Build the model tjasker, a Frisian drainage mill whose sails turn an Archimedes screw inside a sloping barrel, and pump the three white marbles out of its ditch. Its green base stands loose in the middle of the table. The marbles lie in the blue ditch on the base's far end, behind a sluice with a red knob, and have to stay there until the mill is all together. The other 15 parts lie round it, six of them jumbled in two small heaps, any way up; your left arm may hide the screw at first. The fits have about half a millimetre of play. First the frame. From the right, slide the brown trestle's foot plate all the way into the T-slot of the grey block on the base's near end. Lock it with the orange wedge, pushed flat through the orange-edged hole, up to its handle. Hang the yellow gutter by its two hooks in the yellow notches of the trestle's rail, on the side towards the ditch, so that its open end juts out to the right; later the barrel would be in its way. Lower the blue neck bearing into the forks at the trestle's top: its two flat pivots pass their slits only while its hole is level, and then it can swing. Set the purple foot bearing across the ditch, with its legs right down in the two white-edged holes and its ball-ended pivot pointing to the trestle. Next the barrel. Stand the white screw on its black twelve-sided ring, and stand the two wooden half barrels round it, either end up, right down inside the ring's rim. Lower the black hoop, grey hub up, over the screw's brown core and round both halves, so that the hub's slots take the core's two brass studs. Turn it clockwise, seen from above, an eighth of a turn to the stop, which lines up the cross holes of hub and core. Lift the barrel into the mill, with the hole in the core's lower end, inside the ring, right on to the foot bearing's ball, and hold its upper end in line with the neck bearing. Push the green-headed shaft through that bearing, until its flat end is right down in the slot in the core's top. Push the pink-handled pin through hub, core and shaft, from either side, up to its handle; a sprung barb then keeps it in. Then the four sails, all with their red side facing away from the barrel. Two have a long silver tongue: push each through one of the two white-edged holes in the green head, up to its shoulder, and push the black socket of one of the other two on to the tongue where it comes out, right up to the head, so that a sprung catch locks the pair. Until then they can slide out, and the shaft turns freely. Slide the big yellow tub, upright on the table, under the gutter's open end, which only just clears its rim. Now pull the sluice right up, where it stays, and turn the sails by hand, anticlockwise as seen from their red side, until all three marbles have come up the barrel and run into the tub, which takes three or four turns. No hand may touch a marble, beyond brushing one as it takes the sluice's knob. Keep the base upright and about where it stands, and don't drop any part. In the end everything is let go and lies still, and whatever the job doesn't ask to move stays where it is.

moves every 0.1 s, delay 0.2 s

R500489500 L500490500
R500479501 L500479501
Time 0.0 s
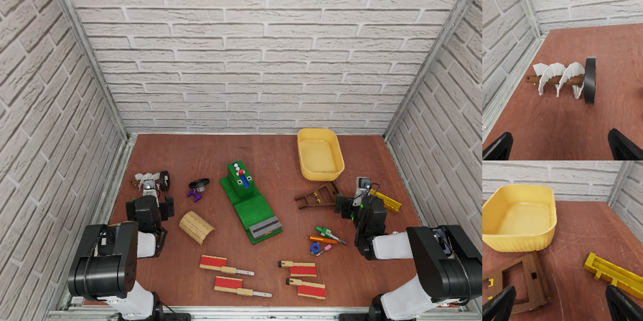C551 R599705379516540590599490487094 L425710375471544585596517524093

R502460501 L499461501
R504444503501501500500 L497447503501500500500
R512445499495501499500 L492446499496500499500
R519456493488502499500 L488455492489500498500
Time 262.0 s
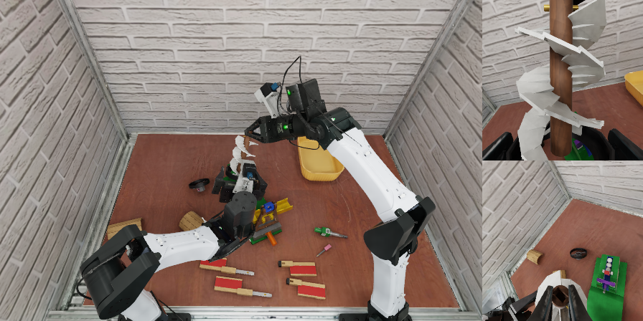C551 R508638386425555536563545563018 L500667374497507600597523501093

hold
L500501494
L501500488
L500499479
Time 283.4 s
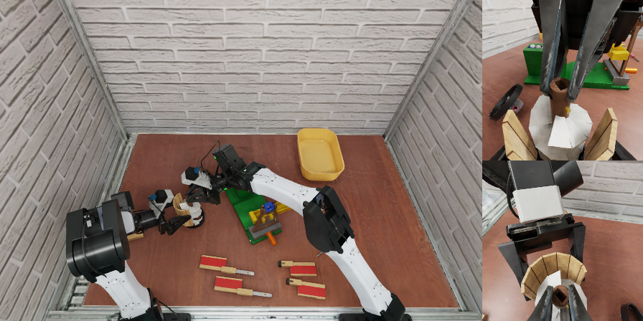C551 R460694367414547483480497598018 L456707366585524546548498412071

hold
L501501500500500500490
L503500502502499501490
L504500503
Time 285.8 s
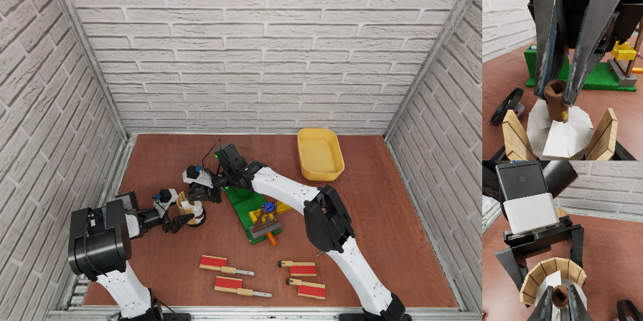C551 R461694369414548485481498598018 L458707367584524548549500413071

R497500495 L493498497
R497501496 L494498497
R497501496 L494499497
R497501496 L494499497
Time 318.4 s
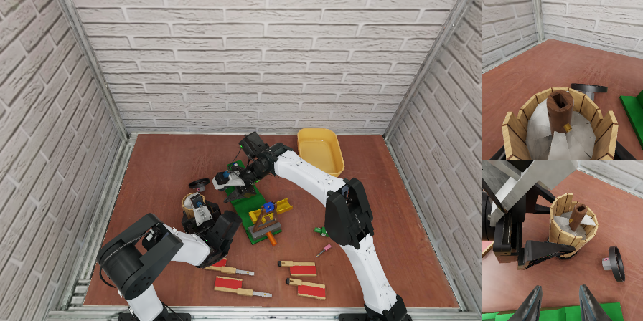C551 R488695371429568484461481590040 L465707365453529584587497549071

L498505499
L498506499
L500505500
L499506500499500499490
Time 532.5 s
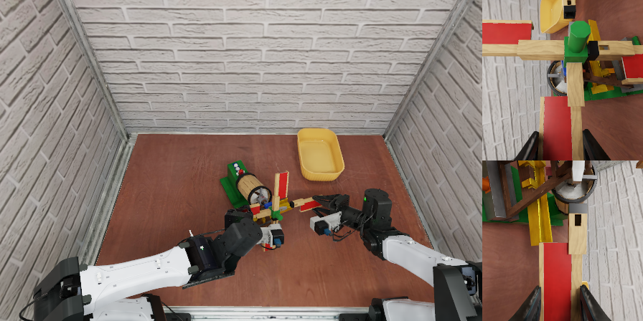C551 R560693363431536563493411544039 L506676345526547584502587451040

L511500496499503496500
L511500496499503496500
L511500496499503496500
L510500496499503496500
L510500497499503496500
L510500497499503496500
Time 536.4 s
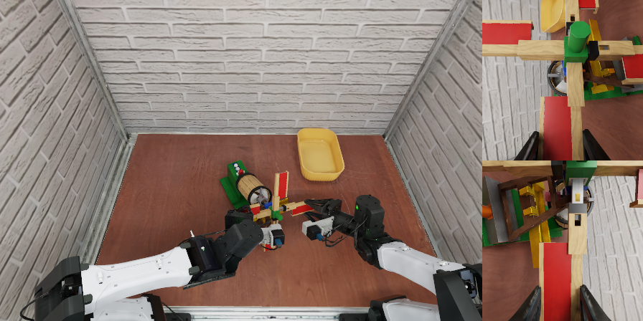C551 R553692359429532562498410544039 L506676345526546585502588452040

R492498495500497501500 L510500497499504496500
R491497494500496501500 L510500497499504496500
R491497494500496501500 L510500497499504496500
R490497493500496501500 L510500497499504496500
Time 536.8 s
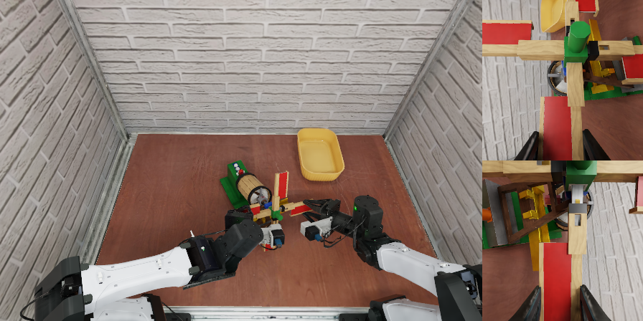C551 R552692358429532562498410544039 L506676345526546585502588452040

R489496493500496501500 L510500497499504496500
R488496493500496501500 L510500497499504496500
R488496493500496501500 L510500497499504496500
R488496493500496501500 L510500497499503496500
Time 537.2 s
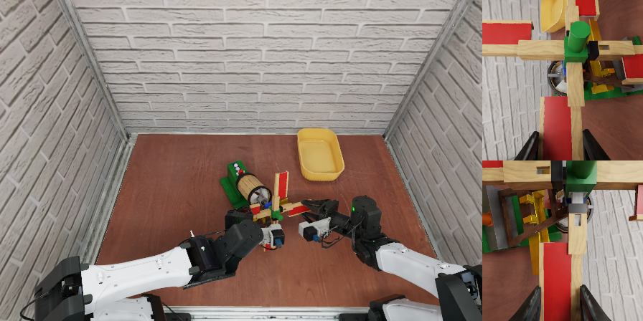C551 R550692358428532562498410544039 L506676345526546585502588452040

R488496493500496501500 L510500497499504496500
R489496492500495502500 L510500497499504496500
R490495492501494502500 L510500497499504496500
R488494491501492502500 L510500497499504496500
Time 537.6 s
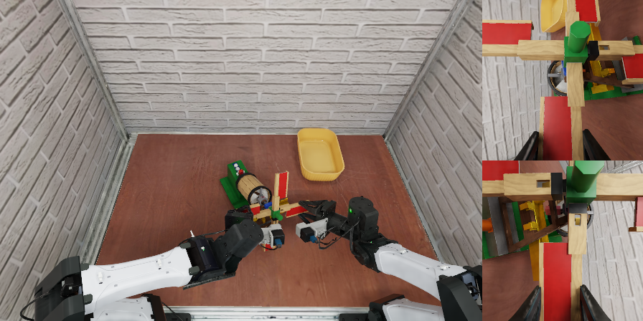C551 R548691357428532562498410544039 L506676345525546585502588452040

R487493489502491502500 L510500497499504496500
R485492488502490503500 L510500497499504496500
R484491486502489503500 L510500497499504496500
R484491487502489503500 L510500497499504496500
R484491487502489503500 L510500497499504496500
R484491487502489503500 L510500497499504496500
R484491487502489503500 L510500497499504496500
R484491487502489503500 L510500497499504496500
R485491487502489503500 L510500497499504496500
R485491487502489503500 L510500497499504496500
R485491487502489503500 L510500497499504496500
R493496494501495502500 L502500499500501499500
R502500501500500500500 L494501502500498502500
L495501501500498502500
L495501501
R501500500500500500517 L499502500500500502517
R501501500500500500517 L501502499499501501517
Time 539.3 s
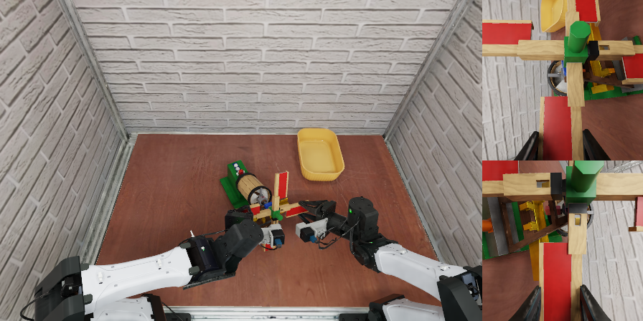C551 R548691357429532562498410544039 L506676345525546585502588452040

R506499497500500500512 L500500493499501501511
R511498494 L497498487
R518491491498502500500 L494489483498499502500
R524488490496503499500 L488481482497497501500
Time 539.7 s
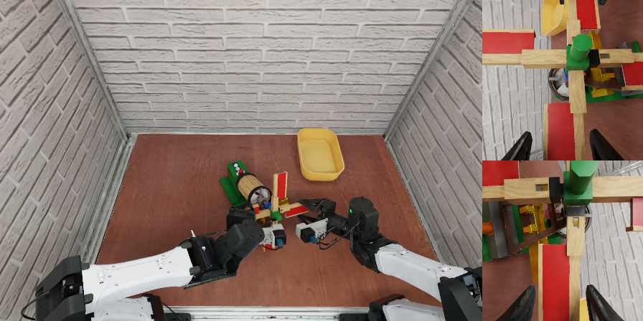C551 R548690356427531561498410543054 L508676344528546584503587451056

R523477498491506500500 L485465497494492497500
R518466507486507501500 L483458511491488495500
R514470516483509502500 L483461520489487495500
R514483519480511503500 L483474522487489497500
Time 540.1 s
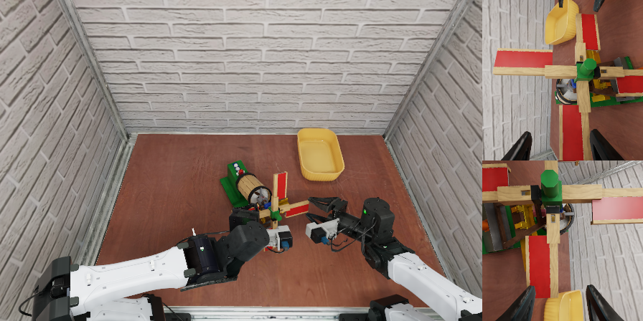C551 R553681354428528564502409542054 L510665341532546583509586449056

R515501517478512504500 L484488517485492500500
R517511522476515505500 L485497521482494499500
R520510528476518506500 L486500527479494497500
R518508526482516504500 L487507521482496499500
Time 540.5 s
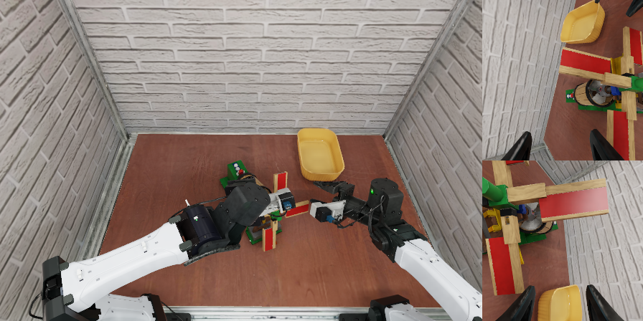C551 R555671359430532564509415552054 L509649350530549582525579444056

R519508526483517504495 L490519521481499499495
R520508527484517505495 L491528521479501499495
R520507527485517505495 L492528523480501499492
R521507528485517505492 L489527526481501497492
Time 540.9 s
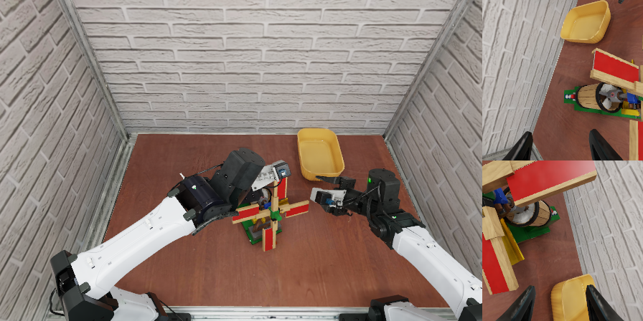C551 R557672365436539566520425564053 L507646360530558576534568435053

R521508528485518505495 L489527525481503495492
R521508528486517505492 L489524523482503494492
R522509528485518505492 L486524525483503493492
R524510528485518505492 L486524523483504492492
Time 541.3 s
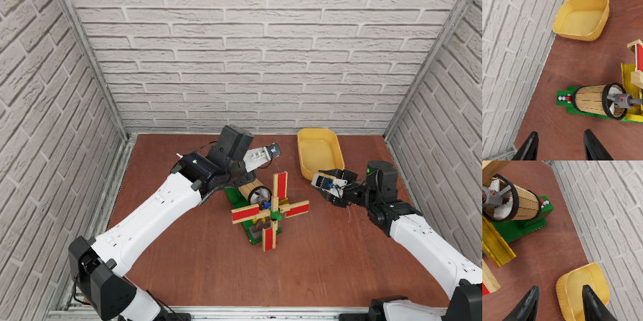C551 R561673373441544568532435569046 L505651373533566567540555426042

R523509527486518505494 L484522521483504492492
R524511527486518505495 L483524522484504490492
R524512527486518505500 L484527521484505489492
R524512526486518505500 L486528518485505489492
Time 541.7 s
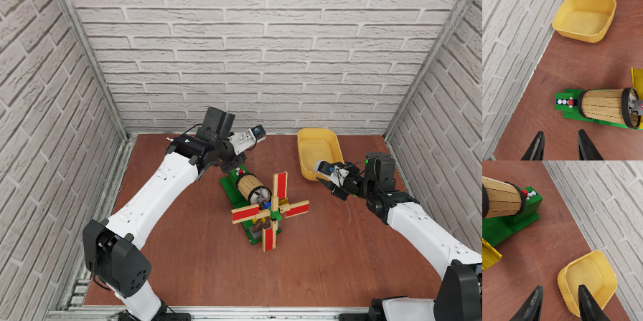C551 R564674380447548570545446571038 L500655385540570559546540421030

R525512525487518505500 L493534516487506489495
R525513524487518505500 L499538512489508488500
R526514525487518505500 L503541510490508488500
R526515525487519505500 L503550507490508488500
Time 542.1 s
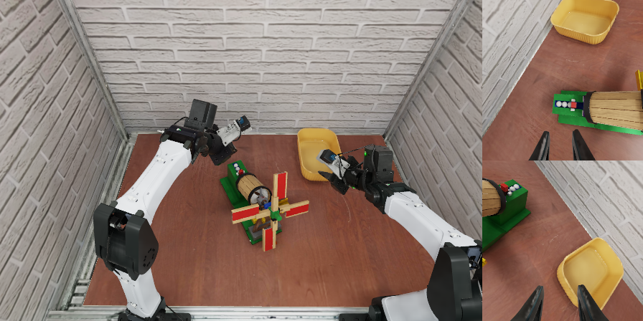C551 R568677386453553571557457570037 L495663394550571550550525417021

R527515525487519505500 L503555504490508489500
R527515524487519505500 L503556501491508489500
R531518526486521506500 L503553499492508488500
R533521528485523507500 L501552497492508487500
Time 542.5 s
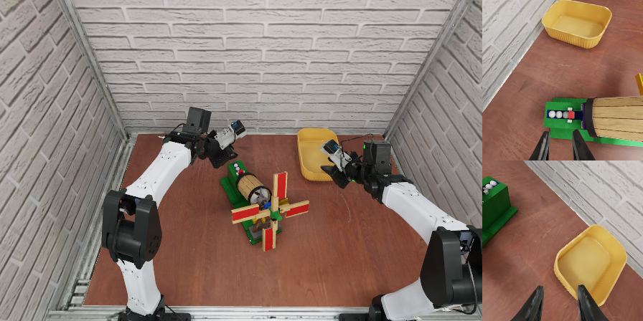C551 R572679393459557571568468566037 L496676399561567542547513413021

R528519521488519505500 L500538495494506490500
R529520521487520505500 L499529493495505492500
R532521522487521506500 L500522492495505494500
R537523528486524507500 L499518491495504496500
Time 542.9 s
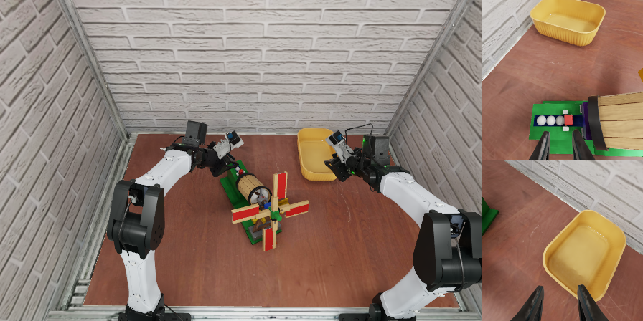C551 R578683400465562570580480557037 L496689400570562536543504410021

R540528527485526507500 L497519490494502498500
R540531524484527508500 L496518489493501499500
R540532523485527508500 L495517489493501500500
R532524515488521505500 L495517489493501500500
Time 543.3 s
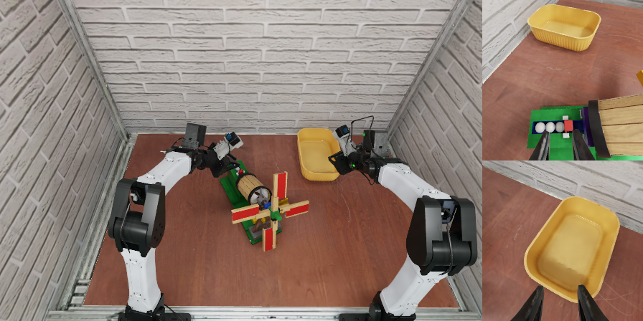C551 R585688408473567569590492543037 L497690401574558535540503409021

R531524513489520504500 L494518489493500501500
R529522511490519503500 L495516490493500501500
R530522513491518503500 L497512492495500501500
R528521509492515502500 L499506495497501501500
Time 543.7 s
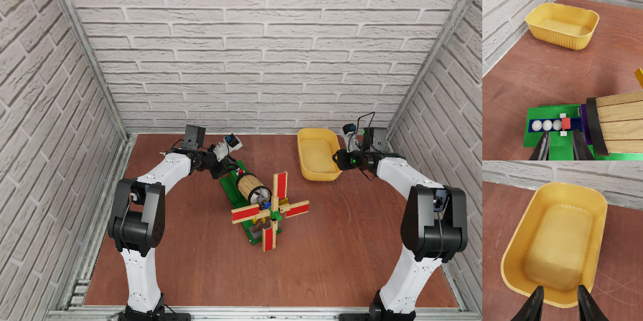C551 R591694413480572566596503526037 L497692400574558533540501408021

R526520507492514501500 L499504496
R524517506493513501500 L499502498
R522516506494512500500
R522517505494511500500
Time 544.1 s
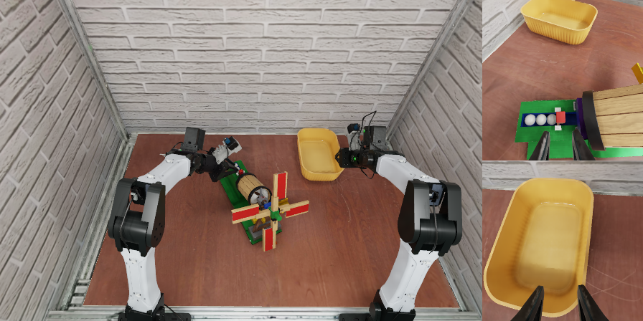C551 R595698416484574565598508515037 L496694398574560531540498408021

R522517505493511500500
R521515504494509499500
R521515503494509499500
R521515502494509499500
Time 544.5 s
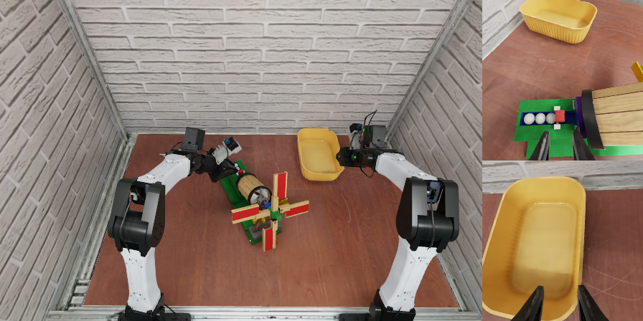C551 R596700418485576564599512509037 L496694398574560530540498408021

R520515503495508499500
R518514502495507498500
R516512501496506497500
R516511501496505497500
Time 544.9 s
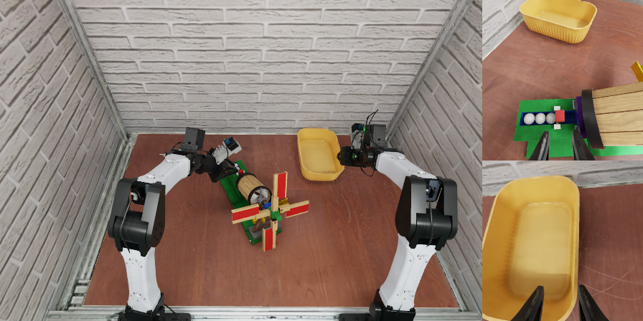C551 R598701418486576563599514505037 L496694398574560530540498408021

R515510501496505497500
R515510501496505497500
R513510500497504498500
R509508498497503498500
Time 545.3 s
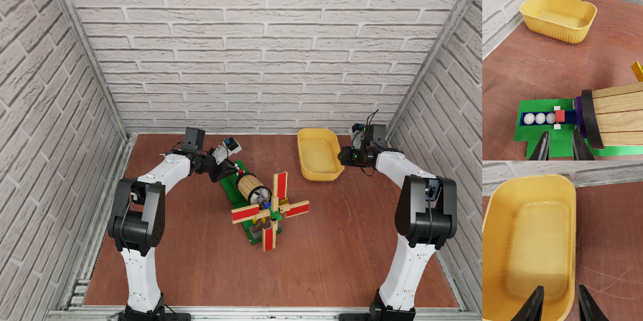C551 R599702419488577562599513503037 L496694398574560530540498408021

R505504499
hold
hold
R498499501
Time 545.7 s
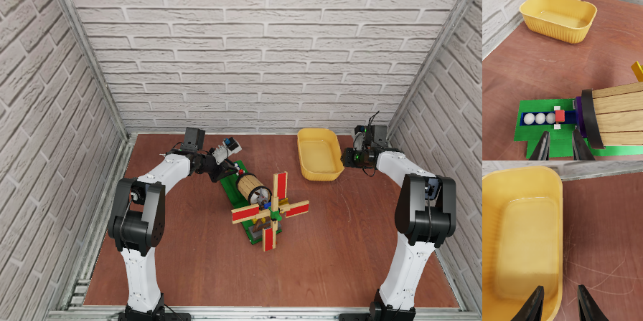C551 R602704418492579560599511499037 L496694398574560530540498408021

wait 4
R495504505501499501495
R493508510501499502495
R493512514502499502494
R493511516503499502495
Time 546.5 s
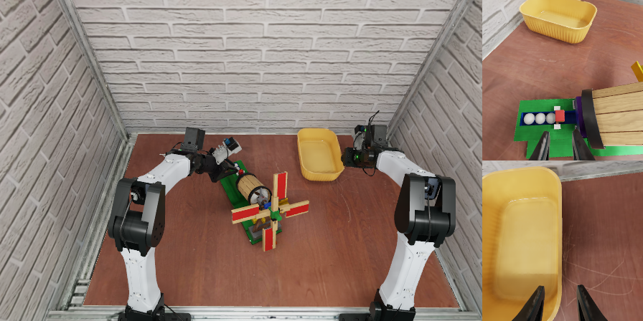C551 R602705419492580560599511499035 L496694398574560530540498408021

R493505513503498502500
R492501511504498502500
R492499510504498501500
R492500508504498501500
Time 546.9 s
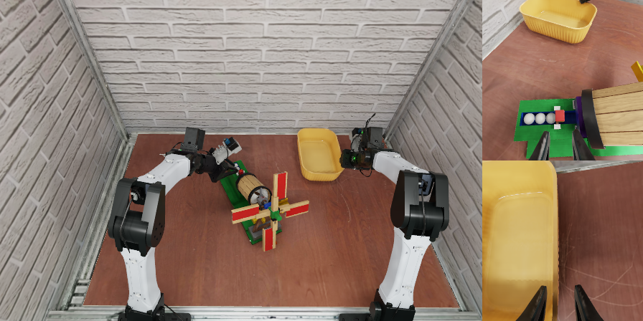C551 R603710421492581559599512498031 L496694398574560530540498408021

R492503507503498501500
R492505506503498501500
R493505506503498501500
R493504505503498501500
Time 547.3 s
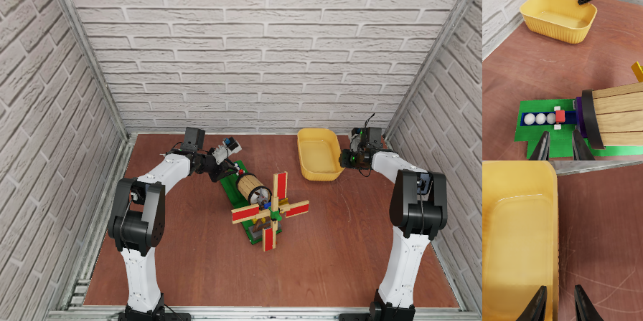C551 R602711423492580559599512498031 L496694398574560531540498408021

R493504504503498501500
R492503502502498501500
R492503501502498501500
R492504500
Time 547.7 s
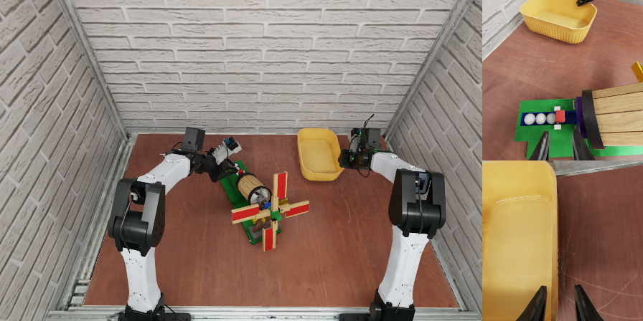C551 R602712424492579561599512498031 L496694398574560531540498408021

R493504500
R493504499
R493504499
R493505499
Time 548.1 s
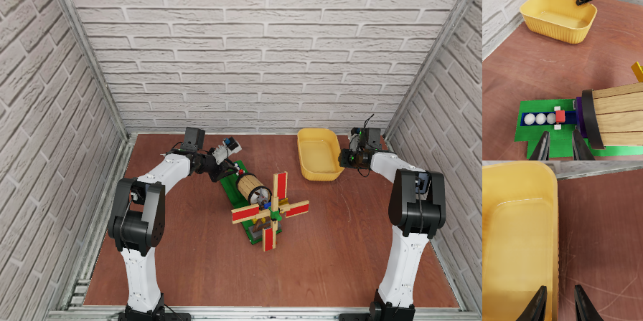C551 R602712424492578561599512498031 L496694398574560531540498408021

R495504499
R497502499
hold
hold
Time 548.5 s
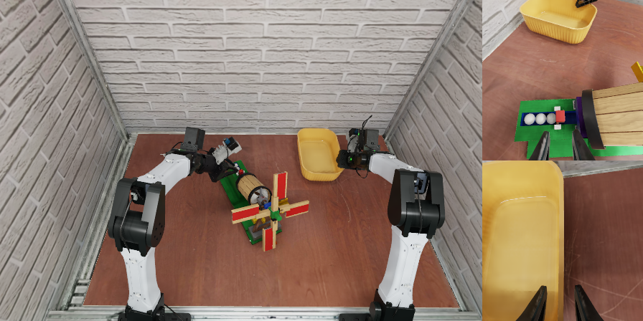C551 R601713424491578562599512500031 L496694398574560531540498408021

hold
hold
R501499500500500500470
R501499500500500500470
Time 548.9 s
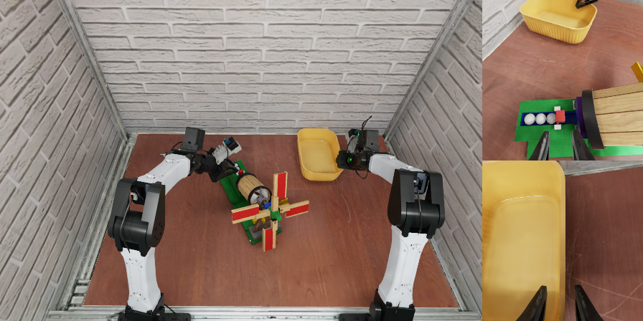C551 R600713424490578562599513500031 L496694398574560531540498408021

R501499500500500500488
hold
hold
hold
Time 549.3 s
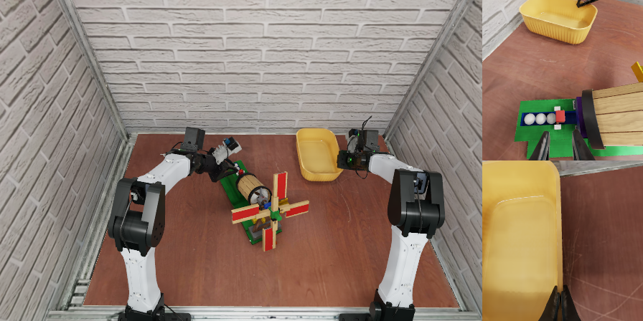C551 R600713424490578562599513500005 L496694398574560531540498408021

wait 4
R496500496501498498496
R493501492502497496496
R490502484502495497496
R487502477501493497496
R482503468498490497496
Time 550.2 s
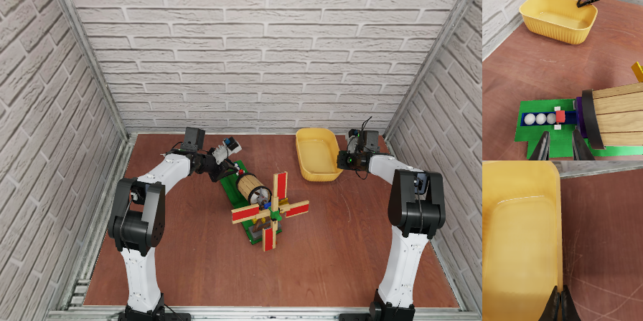C551 R600713424490577563599513501005 L496694398574560531540498408021

R478503463497488498496
R475503461497486499496
R474503460497485499496
R474502461498485500496
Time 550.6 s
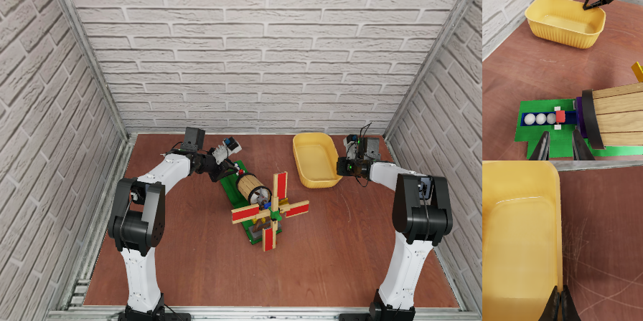C551 R597713416487576564599510508005 L496694398574560531540498408021

R473502460498485500496
R473501461498486501496
R474501464498487501496
R478500471498489501496
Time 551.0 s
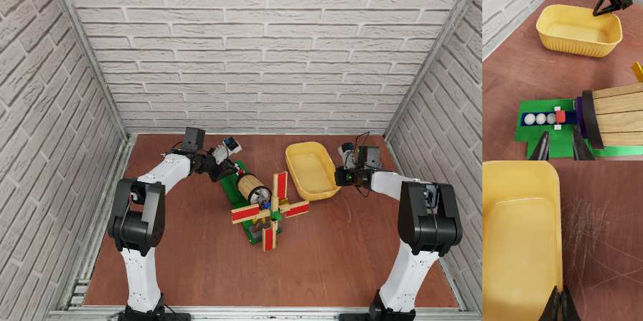C551 R592713406480576561598509520005 L496694398574560531540498408021

R481500475498490502496
R483500477497491502496
R483500478497492502496
R484500479497493502496
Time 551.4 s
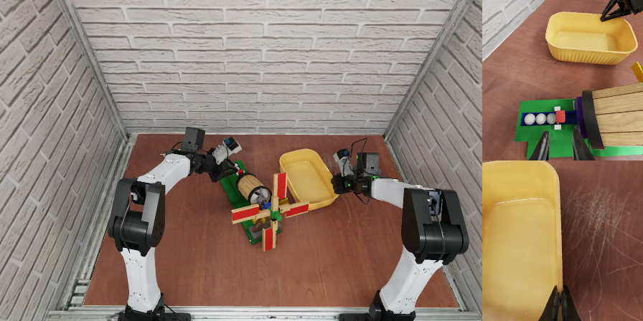C551 R587713399475577559595508529005 L496694398574560531540498408021

R485499480497494502496
R486499481497495502496
R487499482498495502496
R488499484498495502496
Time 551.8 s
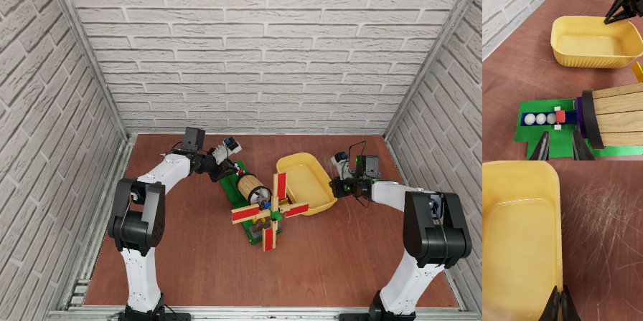C551 R585713396472577558594508534005 L496694398574560531540498408021

R488499485498496502496
R489499486498496502496
R490499487498497502496
R490499489498497502496
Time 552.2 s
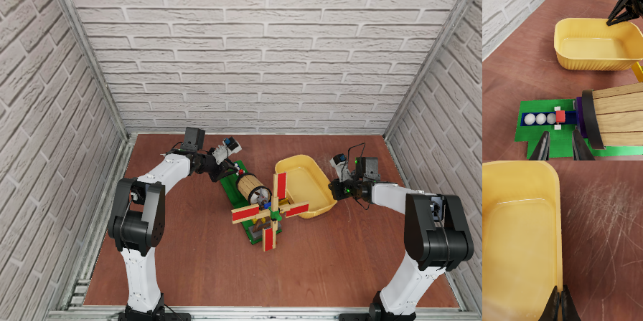C551 R584713393471577557593508536005 L496694398574560531540498408021

R491499490498497502496
R491499490498497502496
R491499490498497502496
R492499492498498502496
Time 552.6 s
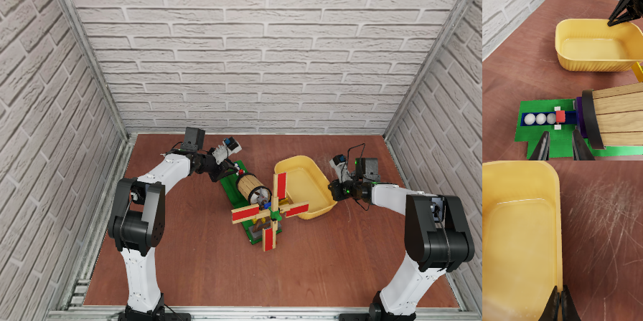C551 R583713393471577557593508537005 L496694398574560531540498408021

R495498495
R498499498
R500499499
hold
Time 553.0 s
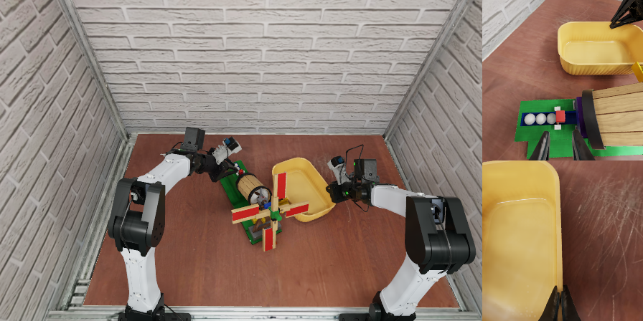C551 R581713391468577555592510539005 L496694398574560531540498408021

hold
hold
hold
R501499501
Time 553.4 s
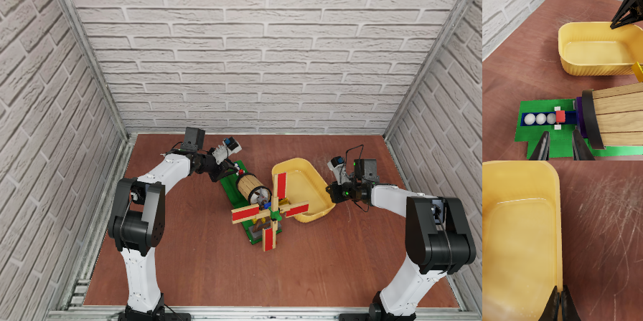C551 R581713390468578554592511539005 L496694398574560531540498408021

R501499501
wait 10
R501500501501500498496
R501501501502500497496
R501501501502500496496
R501502502502500495496
R500502502502500496496
R500502502502500496496
R498502500502500497496
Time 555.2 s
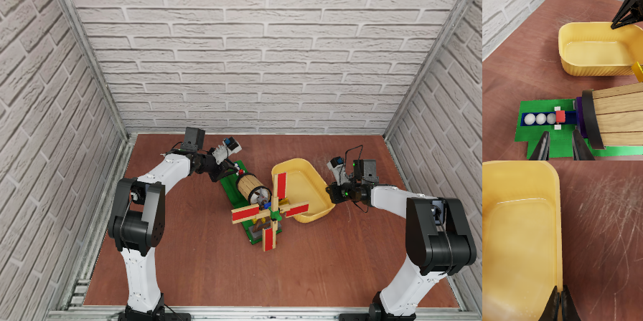C551 R581713390469578555592509539005 L496694398574560531540498408021

R495502499501500497496
R496502499
R495502499
R495502499
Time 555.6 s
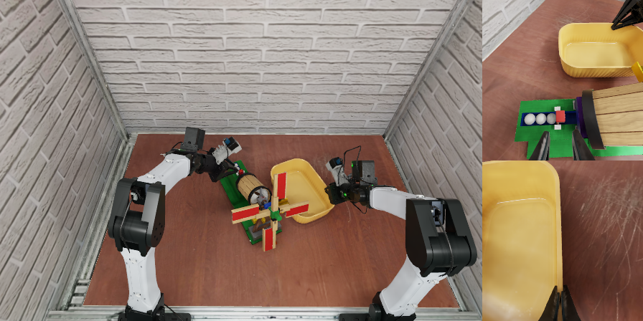C551 R580713389470578555592508539005 L496694398574560531540498408021

R495502499
R494502498
R494502498
R494502499
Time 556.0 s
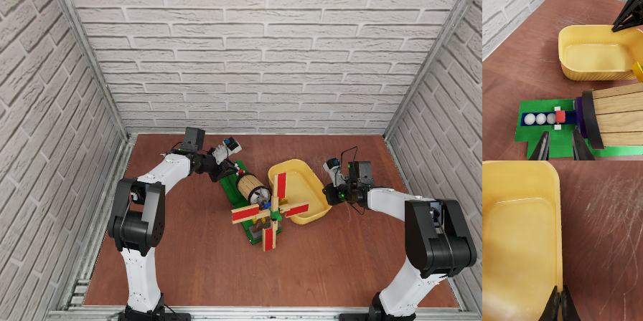C551 R577713388470578555592508539005 L496694398574560531540498408021

R494501499
R494501499
R495501499
R496501499
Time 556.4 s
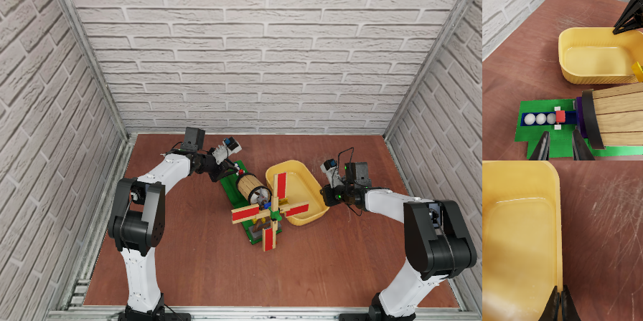C551 R575713387470578555592508539005 L496694398574560531540498408021

R496501500
R498501501
R499501502
R500501502
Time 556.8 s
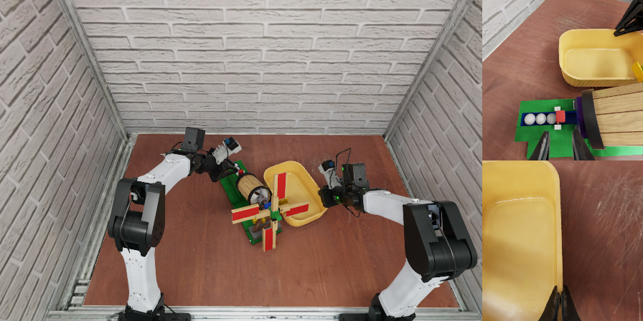C551 R573713386470578555592508539005 L496694398574560531540498408021

R501501502
R501501502
R501501502
R501501502
R501501502
